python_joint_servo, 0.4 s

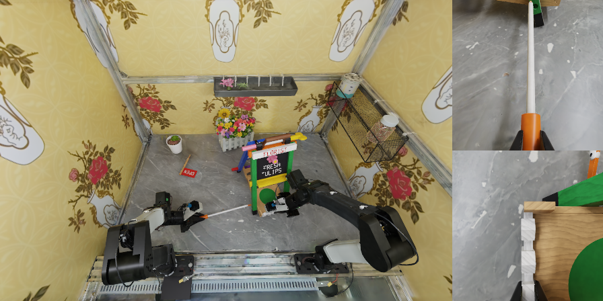R joints 19 78 41 -41 -26 -83, 200 -153 66, 2 48 -88, 96 23 14, 10. L joints 7 74 20 -27 58 79, 178 182 61, 20 -84 -51, -97 -25 3, 16. Camera -140 64 889, 65 0 -76, -1 -100 -1
right.servo_j([0.326, 1.359, 0.713, -0.709, -0.455, -1.455])
right.gripper.move(0.010)
left.servo_j([0.116, 1.289, 0.345, -0.479, 1.008, 1.377])
left.gripper.move(0.016)

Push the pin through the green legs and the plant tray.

right.gripper.move(0.008)
left.servo_j([0.111, 1.299, 0.335, -0.505, 0.974, 1.380])
left.gripper.move(0.000)
